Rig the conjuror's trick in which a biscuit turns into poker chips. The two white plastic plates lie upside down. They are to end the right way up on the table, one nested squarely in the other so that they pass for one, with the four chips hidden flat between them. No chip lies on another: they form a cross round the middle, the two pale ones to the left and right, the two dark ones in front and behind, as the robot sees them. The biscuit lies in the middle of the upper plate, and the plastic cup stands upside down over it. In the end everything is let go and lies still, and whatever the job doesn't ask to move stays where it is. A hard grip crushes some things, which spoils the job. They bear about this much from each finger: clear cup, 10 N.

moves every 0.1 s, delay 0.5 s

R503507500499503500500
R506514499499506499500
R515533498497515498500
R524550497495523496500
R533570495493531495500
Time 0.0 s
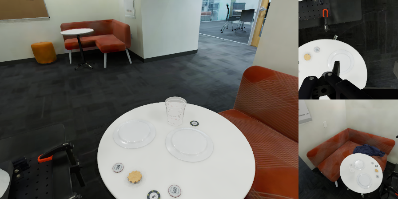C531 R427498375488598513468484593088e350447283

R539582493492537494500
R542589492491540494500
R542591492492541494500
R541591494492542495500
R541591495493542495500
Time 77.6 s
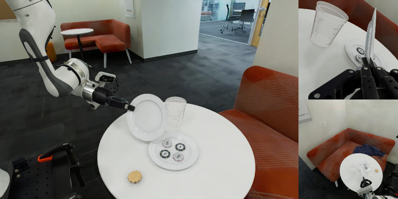C531 R482600397589530465487443419004e399472378

R530512475472487524497
R524519490482490516497e526511498
R520526501489492510497e522520506
R517528508494494505497
R514528511496495503497
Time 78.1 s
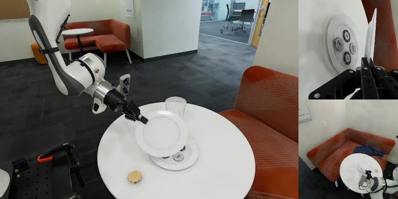C531 R495602377577546457528414458004e412464370

R513521511497495502497
R512514511498495501497
R512508510498496501497
R512504509499496501497
R511502509499496501497
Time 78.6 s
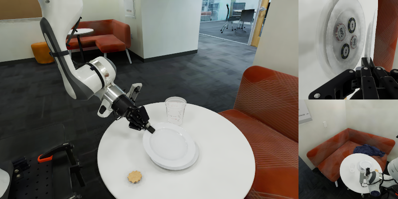C531 R499609372573550454541413472004e419467369

R511502508499496501497
R509503506499497501497
R506503503
R503502502
hold
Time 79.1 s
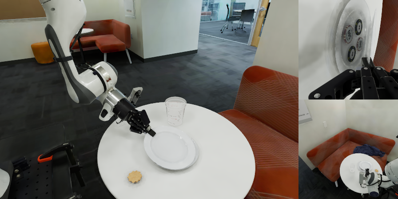C531 R500612373574550455542413473004e420470371

hold
hold
hold
hold
hold
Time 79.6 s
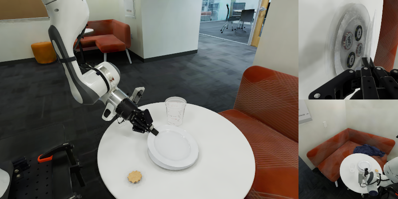C531 R502613375575550456543413475004e421471371

R501500500
R502502501
R504503502
R505504503
R505506502500500500514
R504507501500501500512
R501510501502501505510
R498512502505501509500
R496513502506501512500
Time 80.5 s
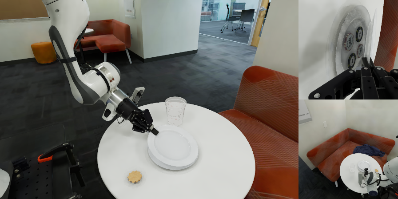C531 R503613375575550456543413475004e421471371

R494511502507501513500
R489506505506501510500
R484501508505501507500
R480489510510505507500
R477480509515509509500
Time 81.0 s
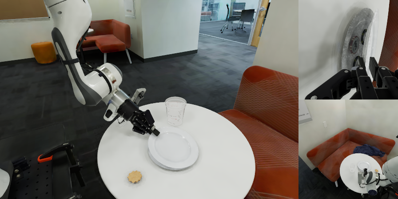C531 R503617376572556458549417473015e423472371

R478472498522519511500
R479468488526528512500
R480475473527539509500
R479483463526545506500
R476492458525550504540
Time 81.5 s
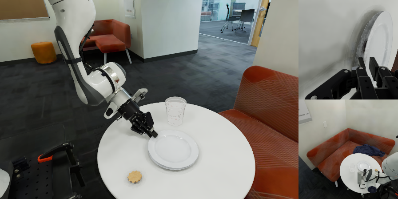C531 R499620381565567463557426465015e426469367

R474498457524552503540
R474500458523554503540
R475500459523554502540
R476499461523555502540
R477498461523555502540
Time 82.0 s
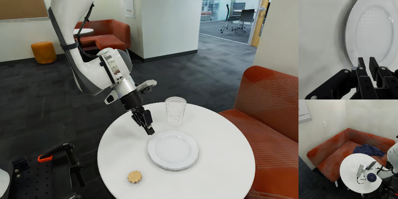C531 R496613374542583464539448424018e430459355

R477498461523555502535
R477497462523555502527
R477498463522553502518
R478498464521552502509
R479502468517544502500
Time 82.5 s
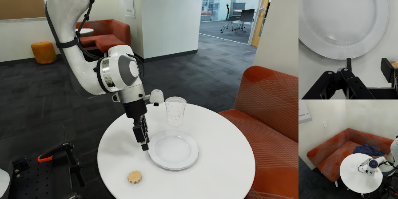C531 R492615358517594471483474405062e436455343

R481506472513537502500
R483513479508525501500
R485520485505517501500
R487524493503511501500
R489526498502508501500
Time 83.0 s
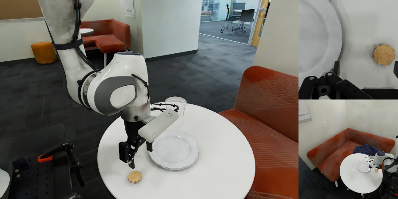C531 R488617344502600492430496429088e442453328

R492519499500507501500
R496513498500506501500
R499507498499505501500
R500504498499505500500
R499503498499505500500
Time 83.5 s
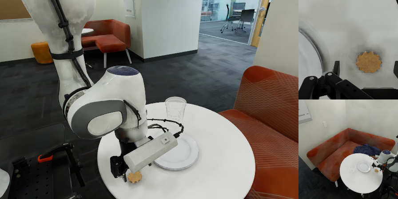C531 R484622338501600500419501442088e447456320

R498503498499505500500
R498503499499504500500
R498502500
R498501501
hold
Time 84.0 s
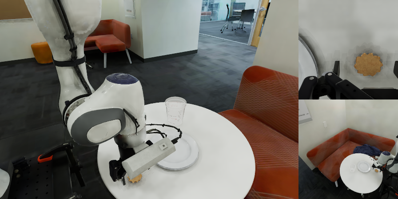C531 R484625338500600501418501443088e450458321

hold
hold
hold
hold
hold
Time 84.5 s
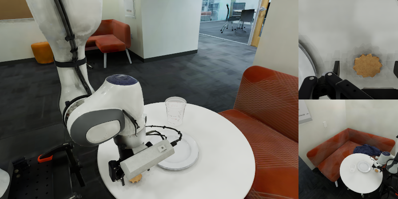C531 R483626338500600500416500446088e450459322

hold
R499499499500500501460
R499499499500500501460
R499499499500500501460
R499499499500500501460
R499499499500500501460
R499499500500500501463
R499499500500500501472
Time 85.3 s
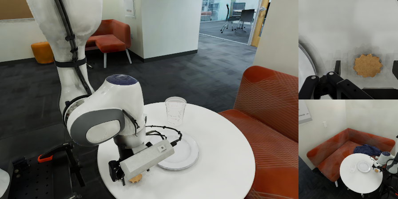C531 R483626338500600500416500446076e450459323

R499500500500499500474
R499487500500499500474
R499475500500499500474
R502465502
R505458503
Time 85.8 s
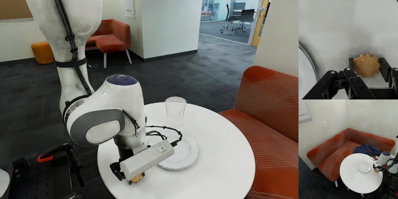C531 R483626338500600500416500446047e450458322

R520463514
R533471525
R549482538
R561492549
R565501552
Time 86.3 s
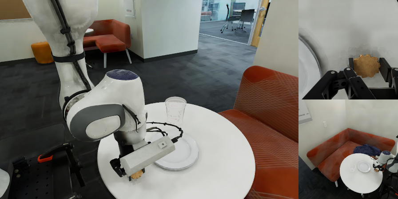C531 R484620339500600501415501447047e447455320

R565509553
R555520546
R546528540
R533534529
R523537522
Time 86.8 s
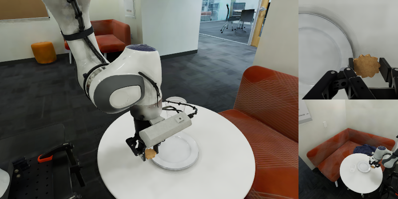C531 R500610351502600500416502445047e444453319

R515535514
R510532508
R508523505
R508515504
R507509503
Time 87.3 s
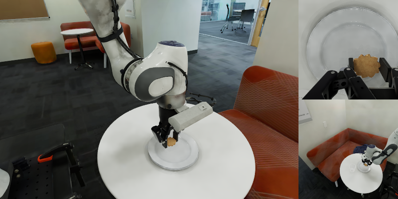C531 R515615364501600501417501445047e452461324

R507506503
R505505503
R505506503
R504506503
R503505502
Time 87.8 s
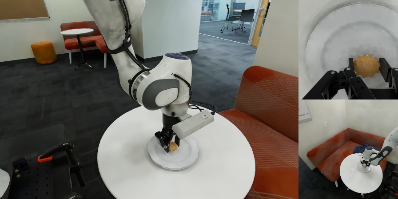C531 R516622365499600501416500445047e456468326

R502503500
hold
hold
hold
hold
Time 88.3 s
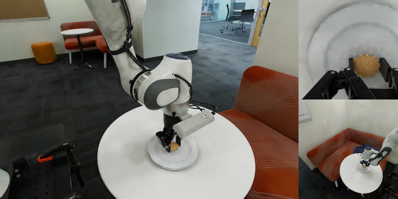C531 R517623366500600500416500446047e457468327

hold
R499499500500500500517
R499499500500500500517
R499492500500500500517
R499486500500500500509
